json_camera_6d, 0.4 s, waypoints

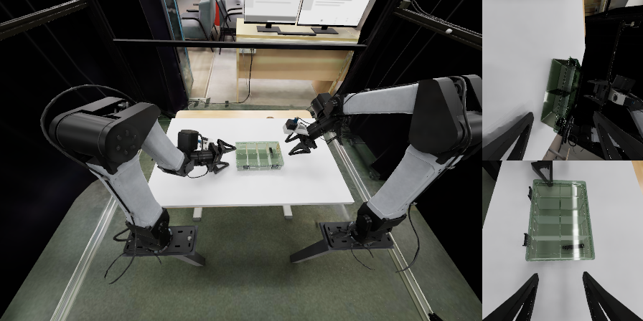R 201 -57 660, -64 47 61, -5 -81 58, 66. L -47 -17 659, 82 -6 57, 36 -72 -59, 88. Camera 571, 2 -60 -80
{"right": {"position": [0.201, -0.057, 0.660], "rotation": [-0.766, -0.342, -0.545, -0.049, -0.814, 0.579], "gripper": 0.066}, "left": {"position": [-0.047, -0.017, 0.659], "rotation": [-0.451, -0.687, 0.569, 0.360, -0.724, -0.589], "gripper": 0.088}}

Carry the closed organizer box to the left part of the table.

{"right": {"position": [0.200, -0.051, 0.659], "rotation": [-0.754, -0.363, -0.547, -0.050, -0.799, 0.599], "gripper": 0.066}, "left": {"position": [-0.043, -0.024, 0.651], "rotation": [-0.426, -0.718, 0.551, 0.348, -0.692, -0.632], "gripper": 0.088}}
